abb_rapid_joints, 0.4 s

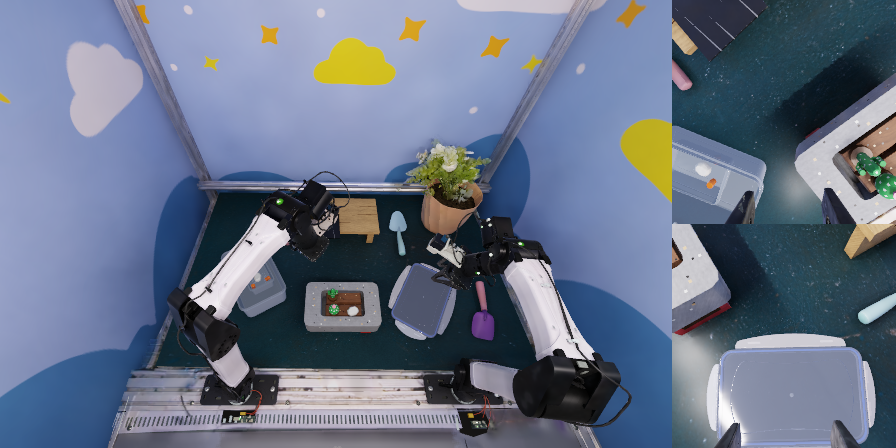R joints -6 72 68 -69 -32 -60, 259 -243 204, 30 48 -82, 85 -52 0, 47. L joints -34 97 108 -82 -2 7, 297 110 254, 29 -14 -95, -63 -78 -7, 36. Camera -121 65 880, 63 -2 -78, -1 -100 2
T_ROB_R: MoveAbsJ [-6.1,72.1,68.0,-69.1,-31.9,-60.2], vmax, fine, tool0;
T_ROB_R: g_MoveTo 46.7;
T_ROB_L: MoveAbsJ [-34.2,96.8,107.8,-82.1,-2.1,7.1], vmax, fine, tool0;
T_ROB_L: g_MoveTo 35.8;

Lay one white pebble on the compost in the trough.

T_ROB_R: g_MoveTo 47.2;
T_ROB_L: MoveAbsJ [-25.7,100.5,110.8,-85.5,-3.4,0.4], vmax, fine, tool0;
T_ROB_L: g_MoveTo 34.8;
